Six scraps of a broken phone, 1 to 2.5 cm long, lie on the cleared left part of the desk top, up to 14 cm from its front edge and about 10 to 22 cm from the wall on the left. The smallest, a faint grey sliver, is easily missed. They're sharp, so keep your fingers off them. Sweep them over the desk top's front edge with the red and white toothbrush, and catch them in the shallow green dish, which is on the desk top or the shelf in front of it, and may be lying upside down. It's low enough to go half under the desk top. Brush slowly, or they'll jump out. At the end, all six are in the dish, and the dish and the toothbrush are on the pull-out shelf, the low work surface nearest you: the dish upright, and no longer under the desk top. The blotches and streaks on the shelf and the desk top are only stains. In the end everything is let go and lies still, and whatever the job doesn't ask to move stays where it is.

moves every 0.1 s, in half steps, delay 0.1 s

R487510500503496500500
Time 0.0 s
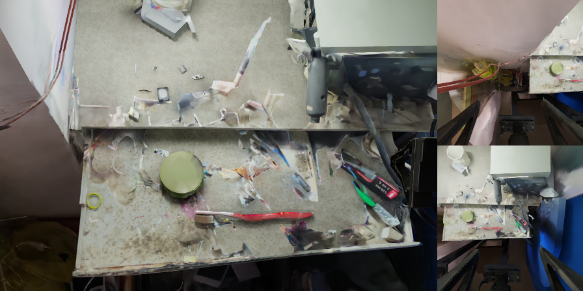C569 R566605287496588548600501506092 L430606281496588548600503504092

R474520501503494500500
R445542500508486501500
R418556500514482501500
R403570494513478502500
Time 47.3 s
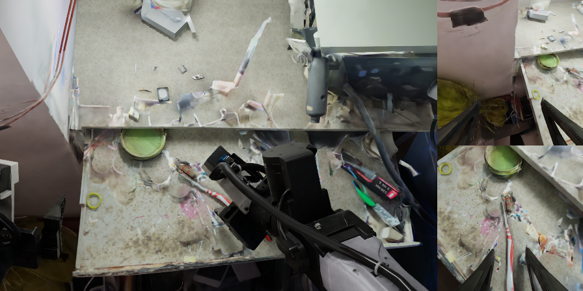C569 R519675291457583536564500577046 L445659288510558581599502487090

R494518500499498498500
R497520500
R497516500
R500516497
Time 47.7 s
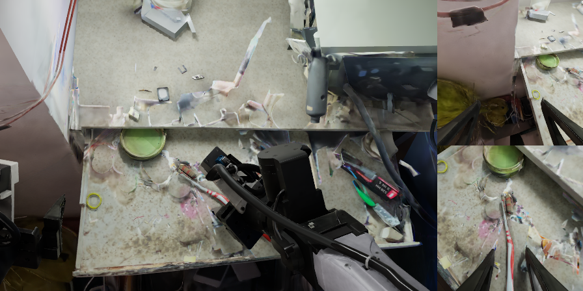C569 R518677292457583536564500577046 L445659288510558581599502487090

R499516498
R499518498
R500522497
R500524494
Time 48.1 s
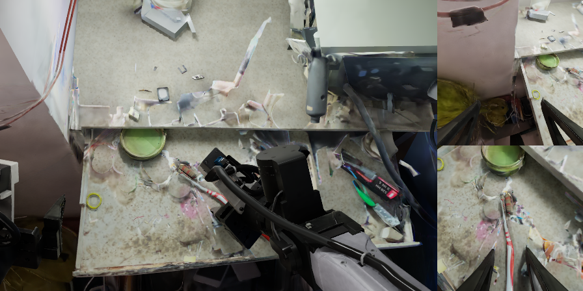C569 R517678292456582537564499577046 L445659288510558581599502487090

R502530490495500497500
R500500500500500500500
R500500500
hold
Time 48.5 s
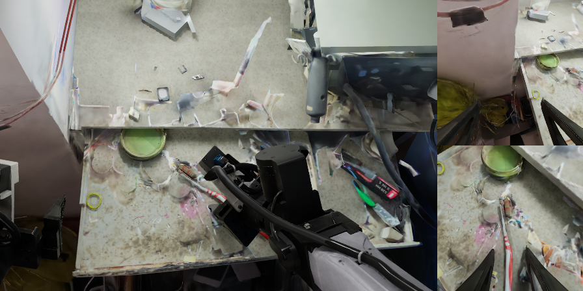C569 R517678293455581539564499577046 L445659288510558581599502487090

hold
R502500499500500500460
R500500500500500500460
R503502500499500498478
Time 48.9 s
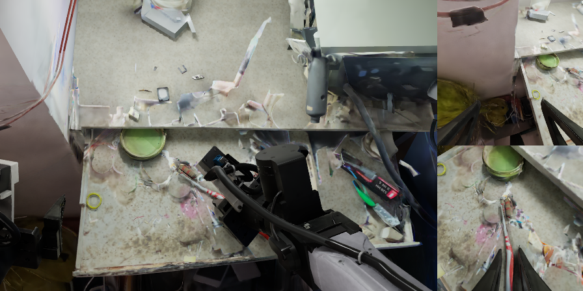C569 R517678293455581538564499577017 L445659288510558581599502487090

R502502499500500500491
R500500500500500500491
R502502499500500500491
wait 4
R500480500
R500458500
R497416508502488496491
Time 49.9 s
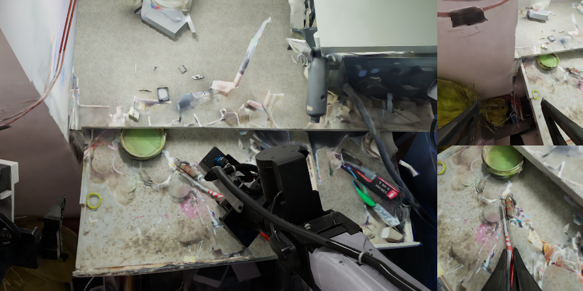C569 R517678292456582537564500577010 L445659288510558581599502487090

R490376525510478494491
R470350557523456490491
R456344575531438490491
R438388596531426487491
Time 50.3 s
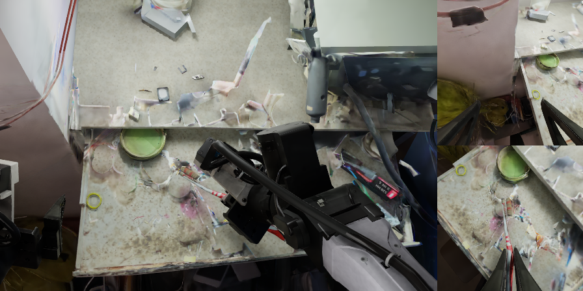C569 R518667290459587527557501582010 L445659288510558581599502487090

R427438608528420484491
R423484603525420483491
R423500595528422486491
R433502579526440493491
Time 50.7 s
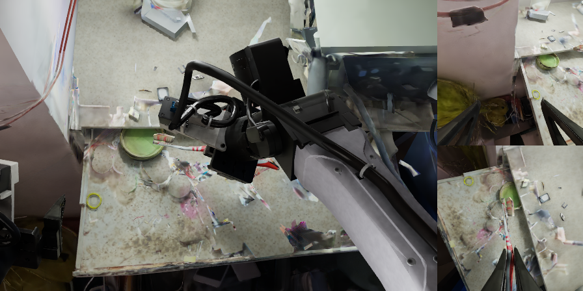C569 R509657308460590519521489597010 L445659288510558581599502487090

R443500565520456499491
R458496547513474502491
R465492536510484505491
R474486522507490505491
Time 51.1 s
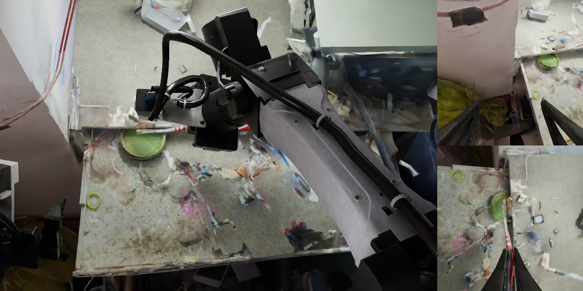C569 R503660318460590517501482598010 L445659288510558581599502487090

R476482515507492505491
R481480511505494506491
R481482511505494506491
R482482510505494506491
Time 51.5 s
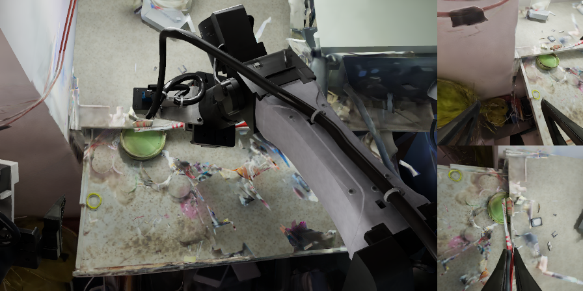C569 R502660319460590517499481598010 L445659288510558581599502487090

R482482510505496506491
R484486506502496506491
R487492503
R493496504
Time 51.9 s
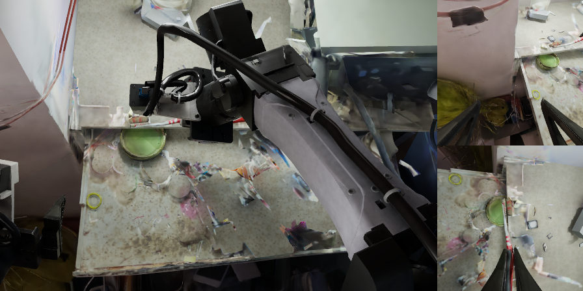C569 R500659320458589518498479598010 L445659288510558581599502487090

hold
hold
hold
hold
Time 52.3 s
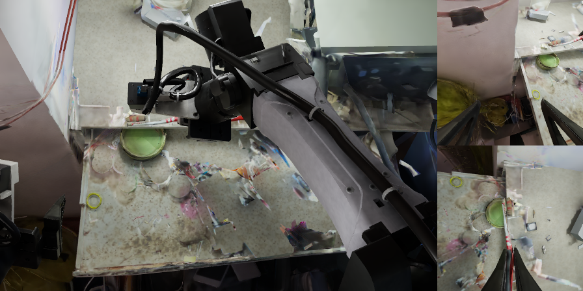C569 R499658320457589518498479598010 L445659288510558581599502487090

hold
R497514521500502500491
R493526543500506500491
R496538559500506500491
R499538567500508500491
R502522548503506500491
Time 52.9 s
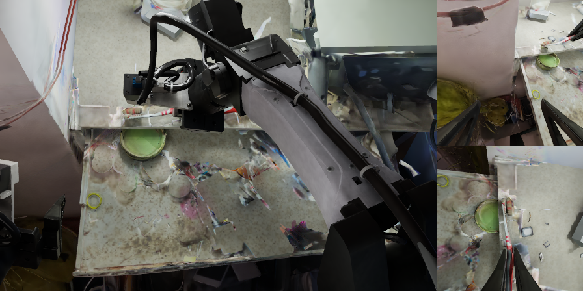C569 R497663326457589517497480598010 L445659288510558581599502487090

R511508528503506500491
R516508513500506497491
R515508511500506497491
R515508511500506497491
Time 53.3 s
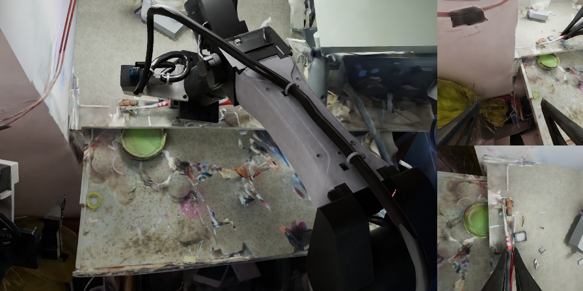C569 R495664329456588518498479598010 L445659288510558581599502487090

R516508510500506497491
R515504495503506497491
R509500479505506496491
R509504461502504496491
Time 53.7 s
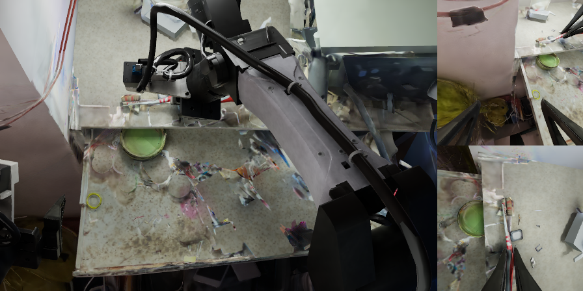C569 R496664331456588520499477597010 L445659288510558581599502487090

R511494454
R509496452
R507498447
R504498446
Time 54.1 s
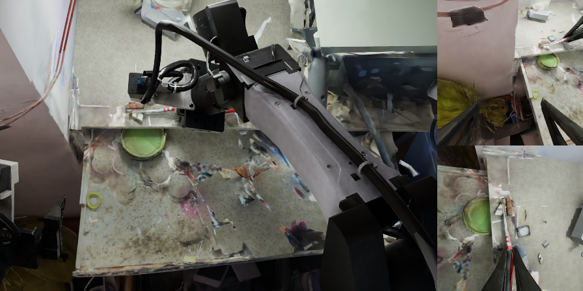C569 R498665327456587522502476597010 L445659288510558581599502487090

R503498445
R504496449
R504496452
R502494456
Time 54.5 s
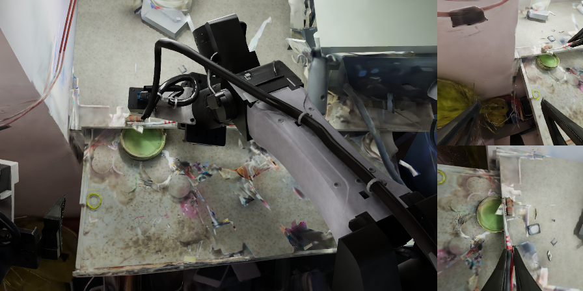C569 R499665321457588522502477597010 L445659288510558581599502487090

R501492462
R501488465
R498484467
R497478469
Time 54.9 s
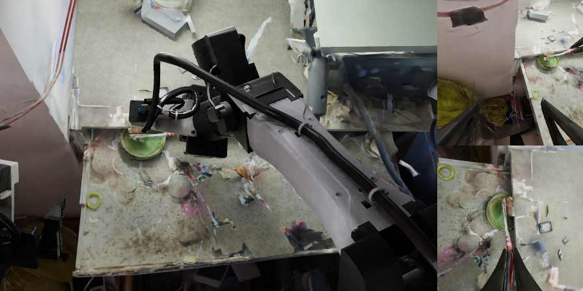C569 R500667317459589520501478598010 L445659288510558581599502487090

R495478470
R495478475
R496480480
R496482483
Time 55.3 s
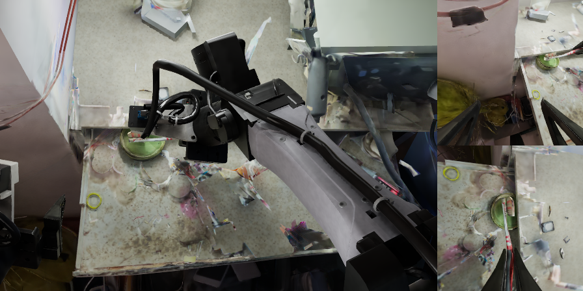C569 R500666316459589521501478598010 L445659288510558581599502487090

R496482483
R496482483
R496482483
R497484487
R499492493
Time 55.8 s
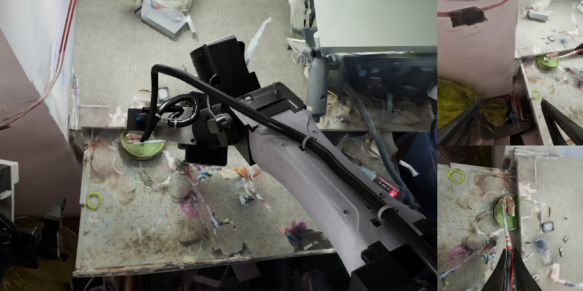C569 R499665314458588521501477597010 L445659288510558581599502487090

hold
hold
hold
hold
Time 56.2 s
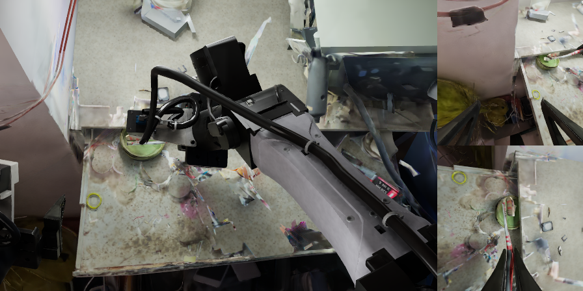C569 R499664313458588522501477597010 L445659288510558581599502487090

hold
R509488516500516500491
R519476534497532500491
R529476552497544500491
R535474568500550500491
R541484575500554500491
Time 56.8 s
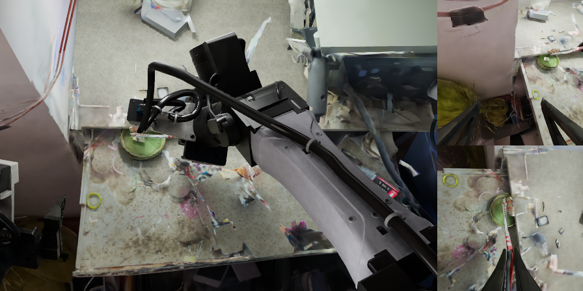C569 R501662316462589526513478597010 L445659288510558581599502487090

R547500576497558500491
R548524580496550498491
R548538586495542497491
R539534572496530498491
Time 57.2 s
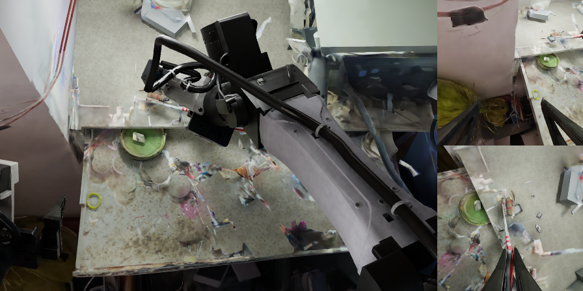C569 R505660324468589534534477591010 L445659288510558581599502487090

R525520547499520498491
R514508528500510500491
R507506523
R505506522
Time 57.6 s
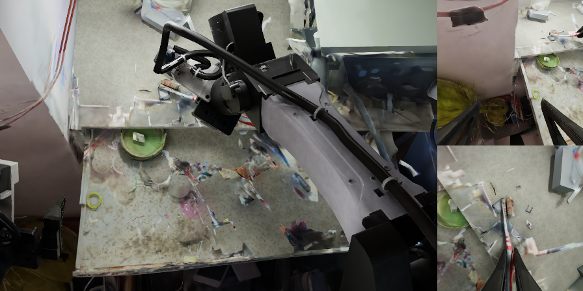C569 R509664330473589536544479587010 L445659288510558581599502487090

R505506522
R507508520
R502506499502502499491
R492500475503500500491
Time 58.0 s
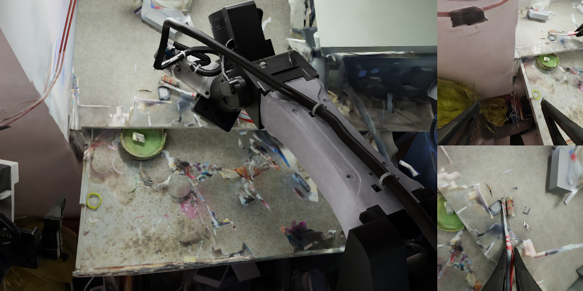C569 R509664332473589536545478587010 L445659288510558581599502487090

R489502462
R489504451
R484498451
R483498449
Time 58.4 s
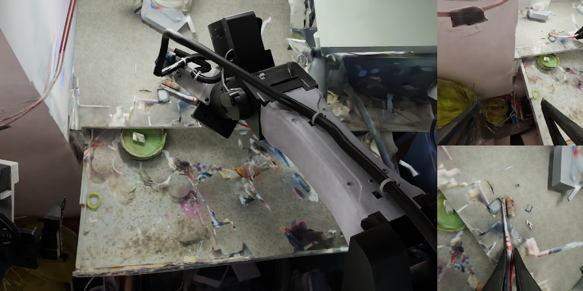C569 R509665330473588538546477586010 L445659288510558581599502487090

R483498446
R484498445
R484498445
R486500446
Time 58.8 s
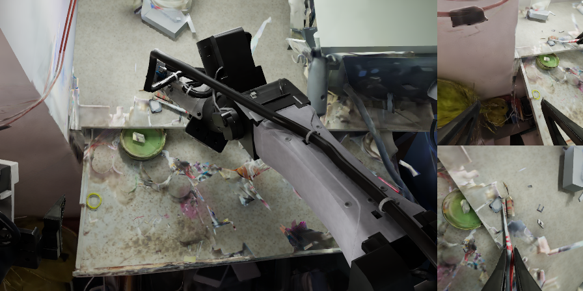C569 R506665324473588538546477586010 L445659288510558581599502487090

R484498448
R486500446
R487498448
R488498449
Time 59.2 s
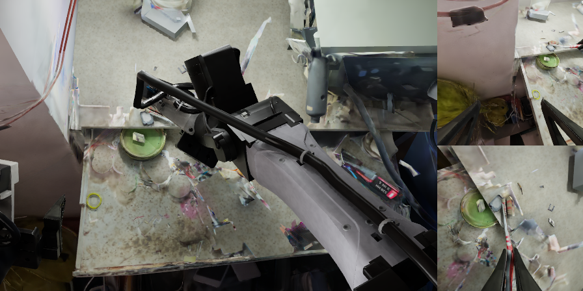C569 R504665318473588538546477586010 L445659288510558581599502487090

R489498454
R490498458
R492496460
R492496460
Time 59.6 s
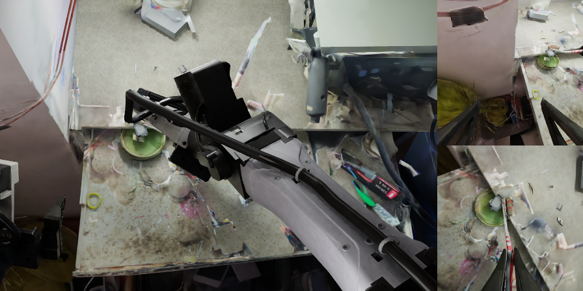C569 R502665313473589538546477586010 L445659288510558581599502487090

R492496460
R491494462
R493494464
R494494466
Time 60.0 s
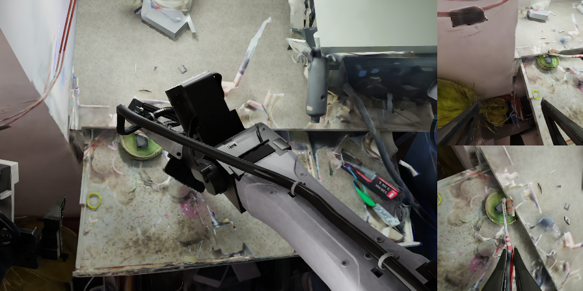C569 R500666309473589537546478586010 L445659288510558581599502487090

R495494470
R495494470
R495494470
R495494470
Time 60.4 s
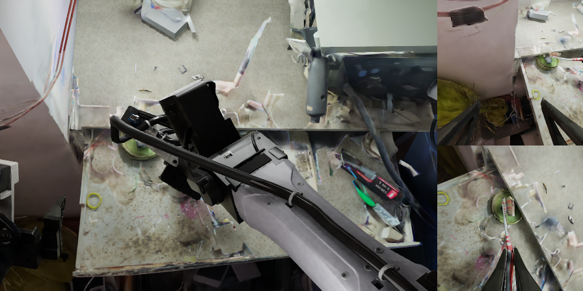C569 R499665306473589537546478586010 L445659288510558581599502487090

R498494476
R499494480
R501494483
R501496483
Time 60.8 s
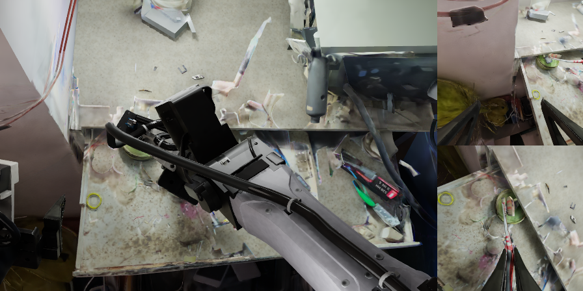C569 R498665305473589537546478586010 L445659288510558581599502487090

R501494483
R501494483
R500494487
R501498492
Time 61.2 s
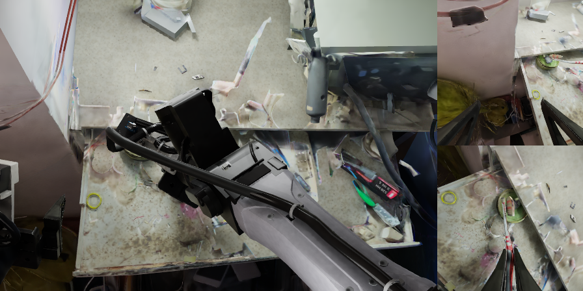C569 R498664304473589538546477586010 L445659288510558581599502487090

R502502496
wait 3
R518490521500508500491
R535480544499516498491
R542472558500520500491
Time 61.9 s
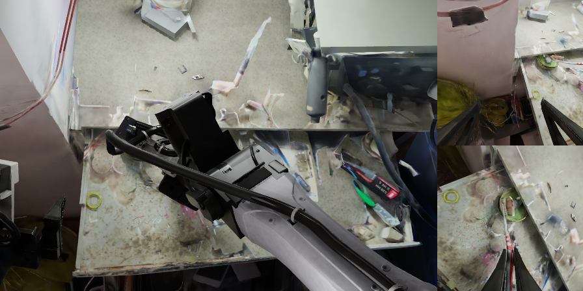C569 R499665303474589537546478586010 L445659288510558581599502487090

R546470584504526502491
R549484587500526500491
R549502582496526498491
R551508580496526498491
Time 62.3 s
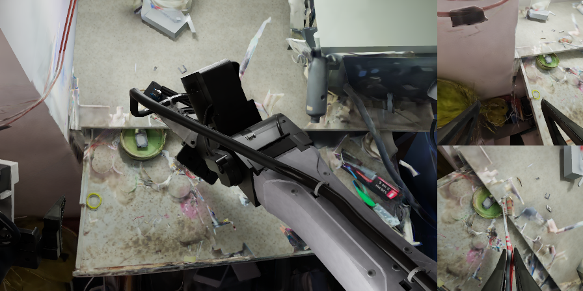C569 R507660313479589540556477579010 L445659288510558581599502487090

R552504582499528498491
R552502582499526498491
R554514581499520498491
R555524579500514500491
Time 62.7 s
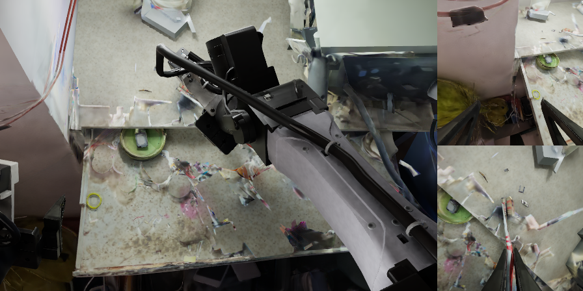C569 R515660324485590542566478572010 L445659288510558581599502487090

R554532572499510498491
R534524552
R516510537
R502502524
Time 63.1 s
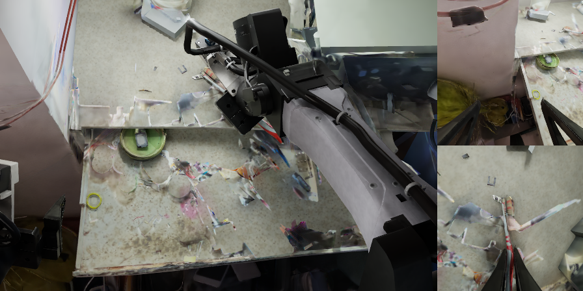C569 R523664332489590542571478567010 L445659288510558581599502487090

R501502523
R501504520
R501506520
R498504501503500500491
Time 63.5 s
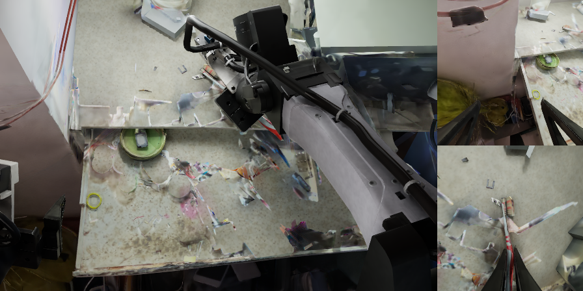C569 R522664333489590542571477567010 L445659288510558581599502487090

R494502481503504500491
R488504468
R489508457
R479502454
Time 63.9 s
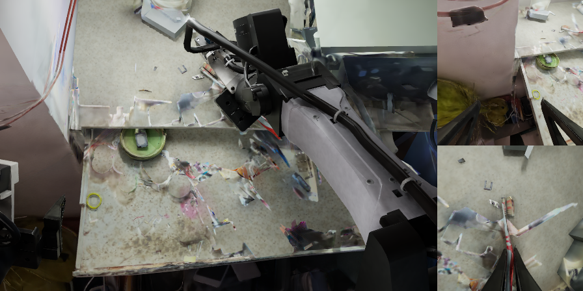C569 R522665333489589544571476566010 L445659288510558581599502487090

R476502454
R475502453
R475502453
R475500450
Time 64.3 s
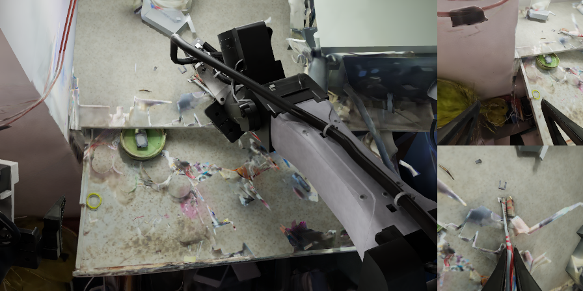C569 R518665329489589544571476566010 L445659288510558581599502487090

R475500450
R477500451
R478500453
R478500453
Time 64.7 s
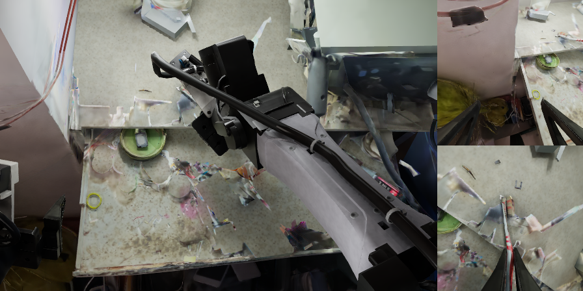C569 R514666324489589544571476567010 L445659288510558581599502487090

R478500453
R478500453
R479498454
R479498454
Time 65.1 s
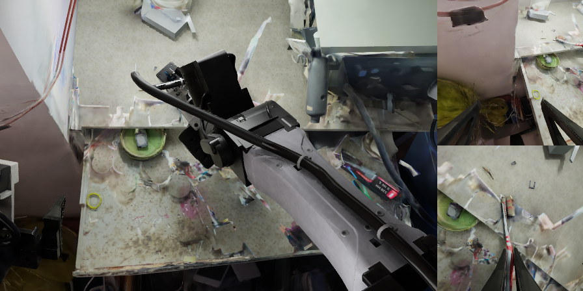C569 R509666319489589544571476567010 L445659288510558581599502487090

R479498454
R481498453
R482498455
R483498456
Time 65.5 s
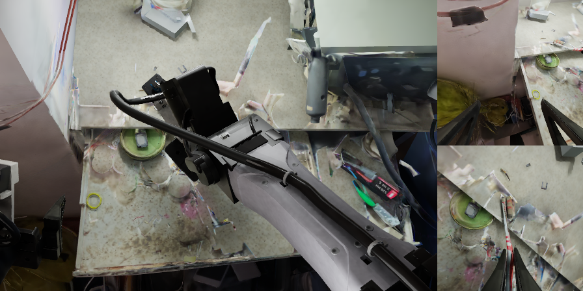C569 R505666314489589544570476567010 L445659288510558581599502487090

R485498458
R487498461500504500491
R490496461
R493496464
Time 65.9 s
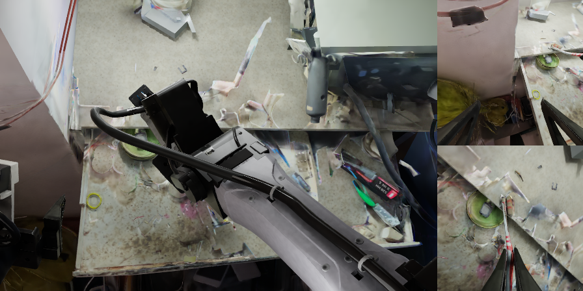C569 R501666310488589544570476567010 L445659288510558581599502487090

R493494464
R493494464
R494494466
R494494466
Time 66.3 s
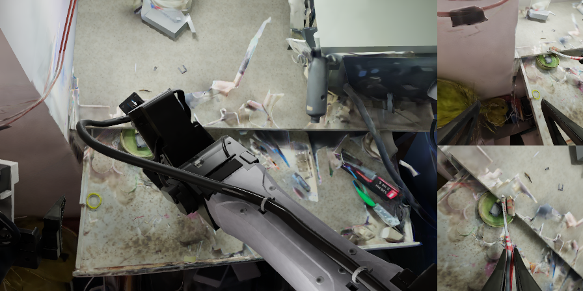C569 R498666307488589544570476567010 L445659288510558581599502487090

R496496464
R501496470
R502496472
R503494473
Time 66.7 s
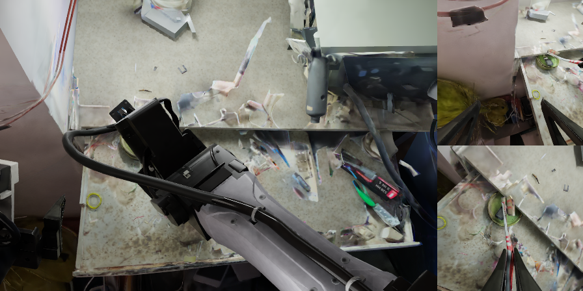C569 R495665304488589544571477567010 L445659288510558581599502487090

R502496472
R501494470
R501494470
R501494470
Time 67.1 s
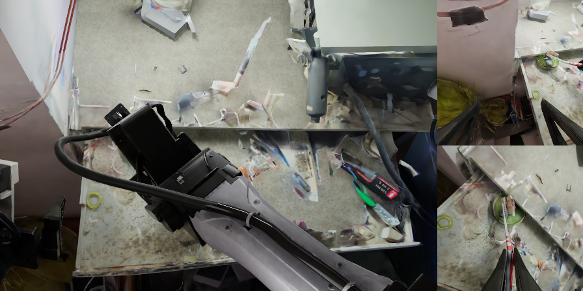C569 R493665302488589544571476567010 L445659288510558581599502487090

R505496475
R510496481
R513496484
R514496483
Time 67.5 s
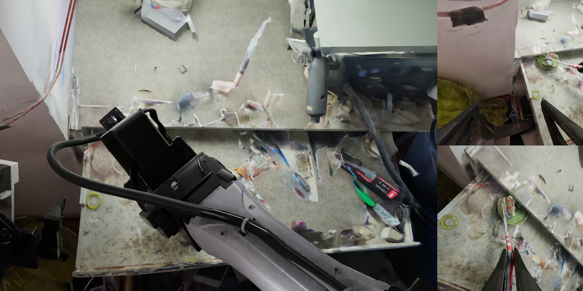C569 R492665301488589544571477567010 L445659288510558581599502487090

R511496482
R511496482
R508496488
R505498493
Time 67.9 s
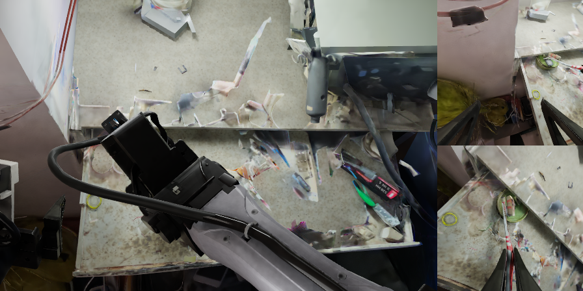C569 R493665299489589544571476566010 L445659288510558581599502487090

R505502496
hold
hold
hold
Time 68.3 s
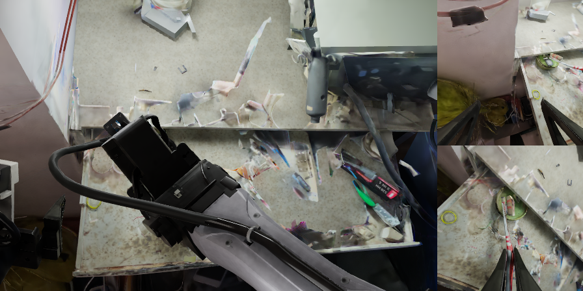C569 R494665299490589544572476565010 L445659288510558581599502487091

hold
R512490524500494500491
R526480549500490500491
R529474562498486501491
R527472580500482503491
